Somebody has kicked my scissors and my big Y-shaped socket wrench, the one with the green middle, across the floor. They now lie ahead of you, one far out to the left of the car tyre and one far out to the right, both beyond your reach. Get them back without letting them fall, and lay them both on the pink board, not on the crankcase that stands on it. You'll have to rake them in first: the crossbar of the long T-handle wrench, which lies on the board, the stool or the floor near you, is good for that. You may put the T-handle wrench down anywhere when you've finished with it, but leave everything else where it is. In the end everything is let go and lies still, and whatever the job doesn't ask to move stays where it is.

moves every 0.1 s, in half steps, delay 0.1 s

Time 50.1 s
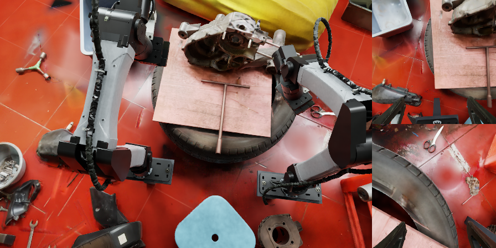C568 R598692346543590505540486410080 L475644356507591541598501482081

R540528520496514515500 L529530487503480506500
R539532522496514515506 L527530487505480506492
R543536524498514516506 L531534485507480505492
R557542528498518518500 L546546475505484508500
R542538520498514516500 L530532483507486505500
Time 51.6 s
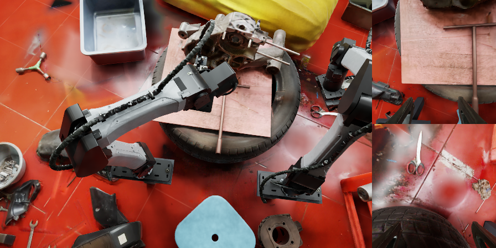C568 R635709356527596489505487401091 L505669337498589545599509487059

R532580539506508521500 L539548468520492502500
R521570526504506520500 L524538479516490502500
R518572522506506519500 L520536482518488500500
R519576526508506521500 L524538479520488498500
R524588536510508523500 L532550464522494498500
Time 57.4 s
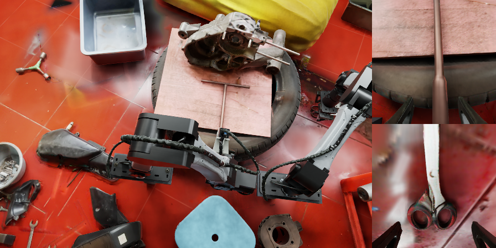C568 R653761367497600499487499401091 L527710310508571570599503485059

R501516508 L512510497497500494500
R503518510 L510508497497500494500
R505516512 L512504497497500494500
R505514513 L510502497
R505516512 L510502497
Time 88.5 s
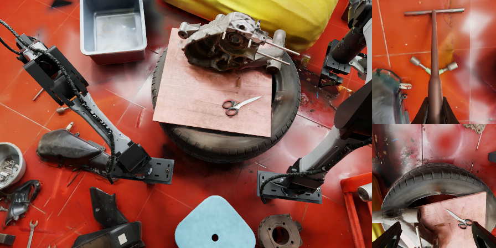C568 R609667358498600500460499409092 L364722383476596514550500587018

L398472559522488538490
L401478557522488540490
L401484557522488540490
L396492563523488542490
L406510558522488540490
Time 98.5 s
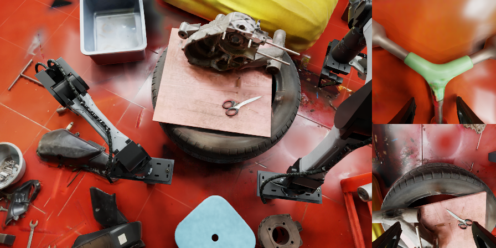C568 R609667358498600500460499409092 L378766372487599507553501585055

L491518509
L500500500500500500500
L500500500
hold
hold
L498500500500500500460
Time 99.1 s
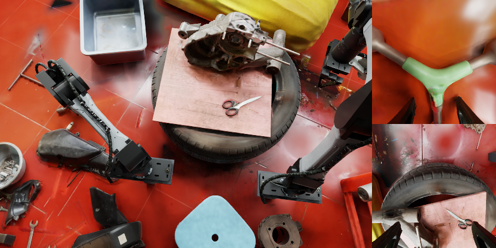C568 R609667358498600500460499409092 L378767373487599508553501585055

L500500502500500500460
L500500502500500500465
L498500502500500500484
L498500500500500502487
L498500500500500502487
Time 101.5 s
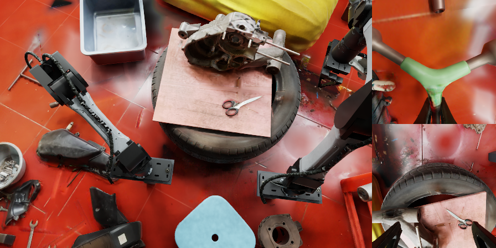C568 R609667358498600500460499409092 L378751373487599508553500585014

L500506498
L500506498
L500506498
L502506498
L502506498
L502506498
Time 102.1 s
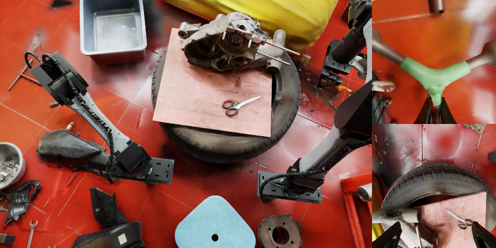C568 R609667358498600500460499409092 L378751373487599508553500585014

L502506498
L502506498
L502506498
L502506498
L502506498
L502506498
L502504498
L516496498498498496490
L530486499495498494490
L560462498491496493490
L590436498487494489490
L607404503487492489490
L604380511489488493490
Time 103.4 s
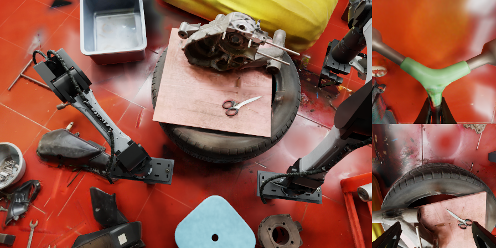C568 R609667358498600500460499409092 L388750371491600502553503585014

L599374506492486497490
L602380493489484495490
L612392476485484494490
L615398470483484494490
L619402465483484496490
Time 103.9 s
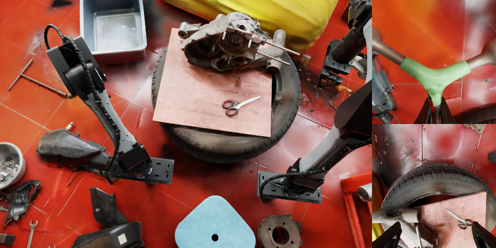C568 R609667358498600500460499409092 L408729375493600498551505586014

L621402463486484498490
L606414461486484499490
L592426460488484501490
L580436457488486501490
L554456460488488501490
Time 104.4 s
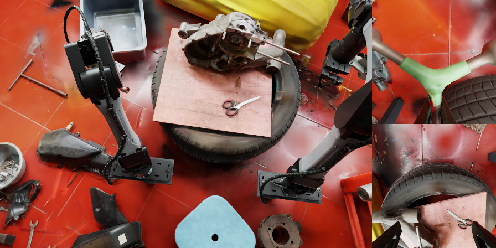C568 R609667358498600500460499409092 L430714374494600495548507587014

L554456458488488503490
L562454459490490505490
L576448456490492505490
L558454462492494503490
L556458462492492505490
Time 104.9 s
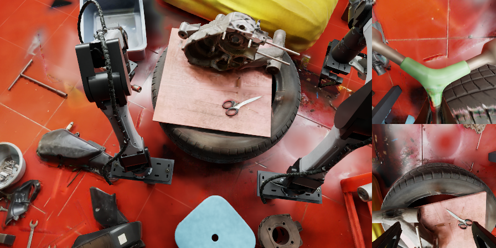C568 R609667358498600500460499409092 L444708371493600493547509588014

L560464455490490505490
L573460448490492505490
L558464456490494505490
L556466456494492505490
L557470454495492507490
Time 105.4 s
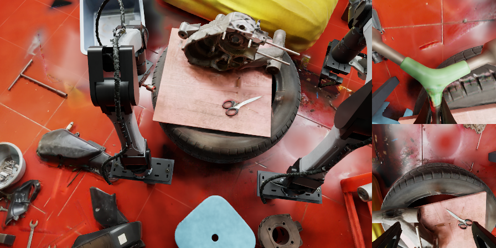C568 R609667358498600500460499409092 L457703368491599494548510587014

L569468448495494509490
L553472454495494507490
L549474455495494507490
L549478453495492509490
L565478447497494510490
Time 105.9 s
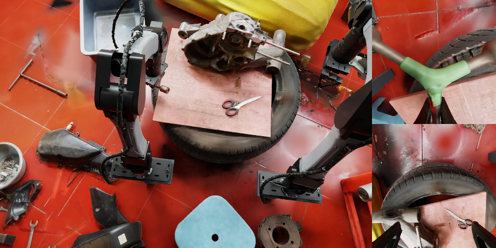C568 R609667358498600500460499409092 L470700365489599497548508587014

L549478453497496508490
L545480455499494508490
L544482455499492508490
L557482450501496510490
L544484455499498508490
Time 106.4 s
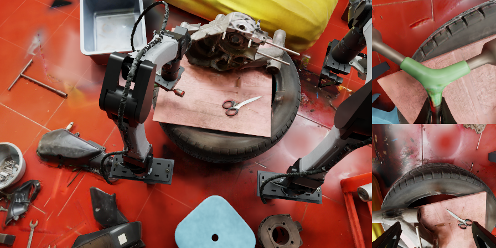C568 R609667358498600500460499409092 L485699361488599500550506586014

L540484458501496508490
L540486460503494508490
L556486458505496508490
L542486463503498506490
L539496470504496504490
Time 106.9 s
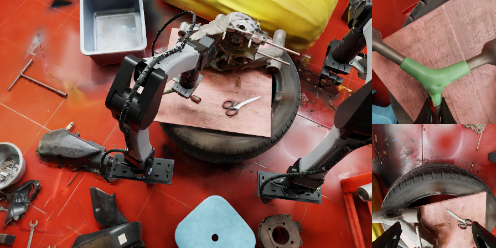C568 R609667358498600500460499409092 L500698354488599504554503584014

L542508477506494503490
L534510480507496505490
L524534481503496506490
L502556486501494508490
L487562489499494510490
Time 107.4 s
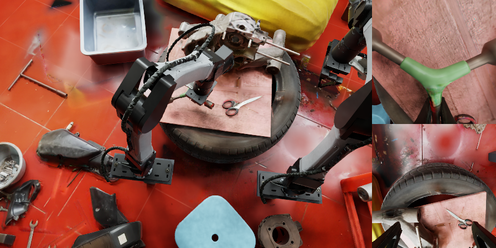C568 R609667358498600500460499409092 L510701351491599509556497583014

L483554490497496510490
L487530495499496508490
L490516497501498506490
L487508493499498508514
L485508490497498508500
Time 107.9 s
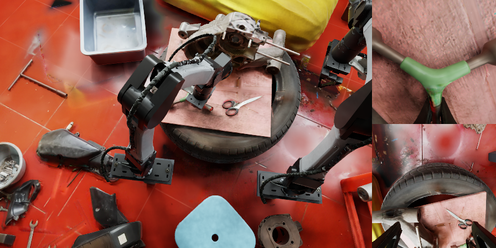C568 R609667358498600500460499409092 L510708352489599510554498584014

L485508488497498506500
L484508484495498509490
L482508482493498509489
L484506482493498509494
L486506485493498507500
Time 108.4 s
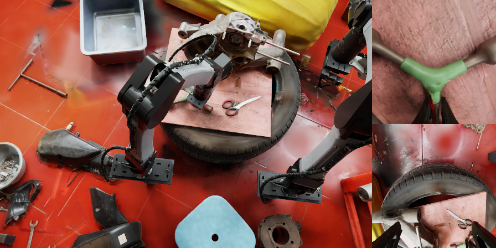C568 R609667358498600500460499409092 L510708352489599511553497584017

L486506485495500507500
L489506487494500505500
L489506489494500505531
L493502491494500503531
L498500496498500500516
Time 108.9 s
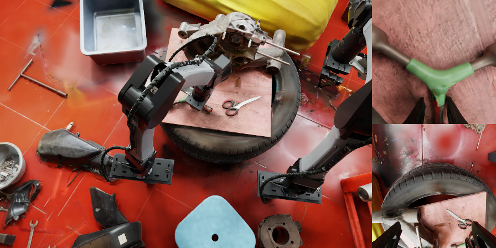C568 R609667358498600500460499409092 L508709350486599509553500585039

L504498504
L507498505
L507498505
L507486505502500498509
L507476505502500498509
L507438505502500498505
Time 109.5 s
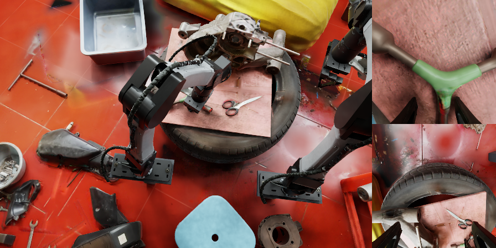C568 R609667358498600500460499409092 L507709349484599507553502585053

L509402507
L508366501504500496500
L501346490
L493348473
L486358459
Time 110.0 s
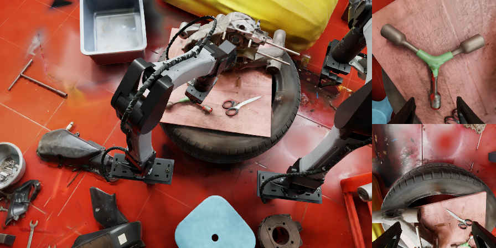C568 R609667358498600500460499409092 L509690351487599510553498585055

L483390458494500503500
L482416462494500503500
L485450471
L492468481
L497478488
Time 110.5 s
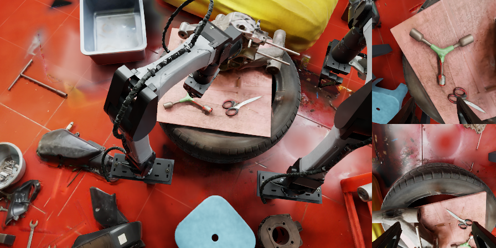C568 R609667358498600500460499409092 L508674347485599508553501585055

L503480494
L506480497504500496500
L506480497503500494500
L506482499503500494500
L502488498
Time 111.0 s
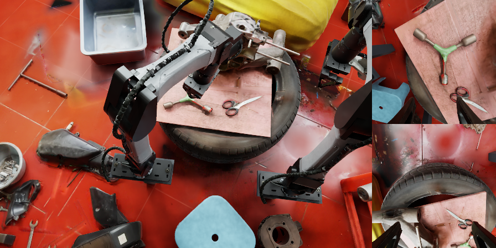C568 R609667358498600500459499409092 L507673346485599507553502585055

L502494500
hold
hold
hold
hold
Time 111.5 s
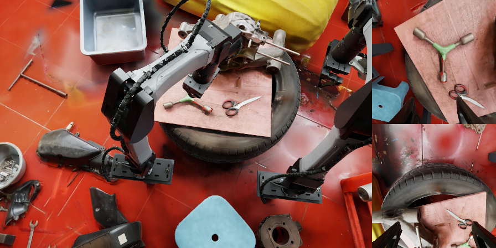C568 R609667358498600500459499409092 L508671345487599508553500585055

hold
hold
hold
hold
hold
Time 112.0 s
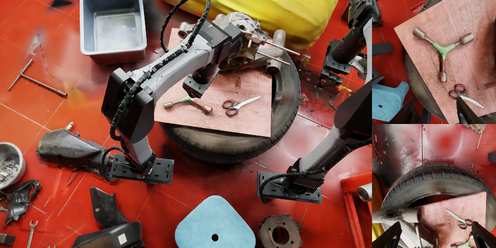C568 R609667358498600500459499409092 L508671345487599508553500585055

hold
hold
hold
hold
hold
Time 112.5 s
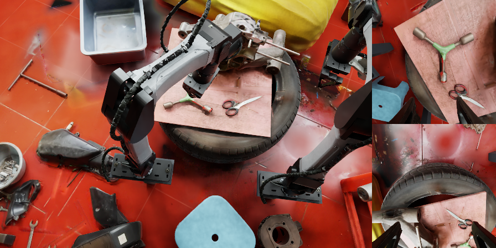C568 R609667358498600500459499409092 L508671345487599508553500585055

done
